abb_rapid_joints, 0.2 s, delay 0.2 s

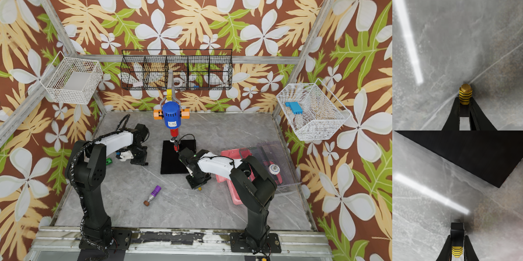R joints 45 105 68 -50 1 15, 234 -71 19, 2 2 -100, 50 -86 -1, 14. L joints -13 114 77 -53 0 -103, 352 225 15, 0 0 -100, 100 0 0, 14. Camera -127 -66 871, 64 1 -77, 2 -100 0
T_ROB_R: MoveAbsJ [45.2,105.4,68.3,-50.3,0.6,14.9], vmax, fine, tool0;
T_ROB_R: g_MoveTo 13.7;
T_ROB_L: MoveAbsJ [-12.8,113.5,77.5,-53.2,-0.1,-103.0], vmax, fine, tool0;
T_ROB_L: g_MoveTo 13.6;

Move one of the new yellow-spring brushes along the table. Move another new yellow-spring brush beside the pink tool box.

T_ROB_R: MoveAbsJ [45.1,106.4,67.9,-50.4,0.6,15.4], vmax, fine, tool0;
T_ROB_R: g_MoveTo 10.6;
T_ROB_L: MoveAbsJ [-12.8,113.4,77.4,-53.2,-0.1,-103.0], vmax, fine, tool0;
T_ROB_L: g_MoveTo 10.7;
